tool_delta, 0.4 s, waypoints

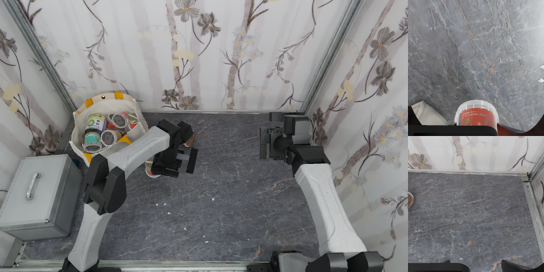R 246 664 465, -2 67 75, 100 -1 4, 74. L -174 809 493, -17 98 7, -16 4 -99, 55. Camera 895, 1 78 62, 100 -2 0

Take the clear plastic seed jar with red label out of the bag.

R500500500500500500500 L500501540494494509459
